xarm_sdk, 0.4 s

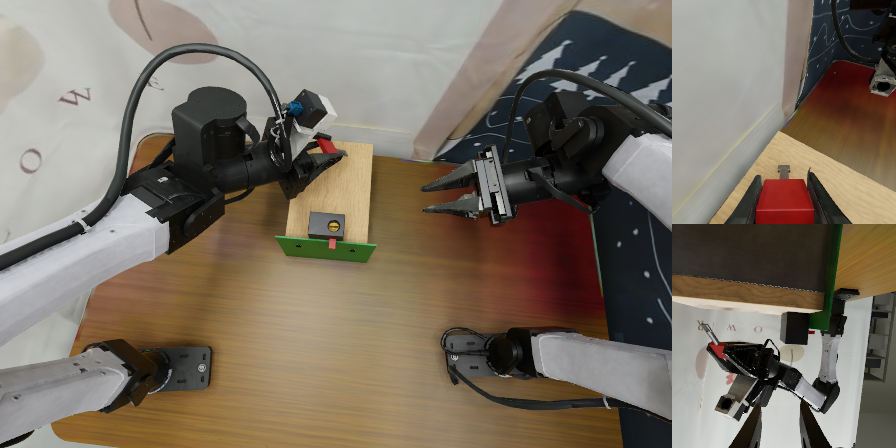R 235 -154 199, -4 93 -36, -100 -7 -6, 25. L 326 -11 184, 39 -83 -40, -91 -42 -2, 30. Camera 85 -3 609, 27 -3 -96, -4 -100 2
right.set_servo_cartesian([235.5, -154.3, 198.9, -169.7, 68.7, -76.5])
right.set_gripper_position(227)
left.set_servo_cartesian([326.3, -10.6, 184.4, -177.7, -66.4, -67.1])
left.set_gripper_position(280)

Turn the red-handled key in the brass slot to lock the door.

right.set_servo_cartesian([235.6, -154.2, 199.0, -169.5, 68.8, -76.2])
right.set_gripper_position(228)
left.set_servo_cartesian([319.2, -11.6, 164.5, -180.6, -64.9, -66.6])
left.set_gripper_position(182)
